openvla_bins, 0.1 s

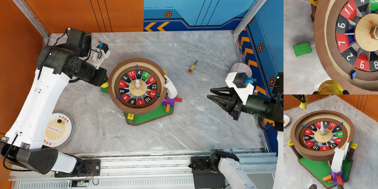R 229 -1 538, -77 -27 58, 52 -79 33, 20. L -152 -63 655, 29 12 95, 88 36 -31, 24. Camera 837, 0 -36 -93

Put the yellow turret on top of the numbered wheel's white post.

128 128 128 128 128 128 56 143 127 127 137 141 148 0
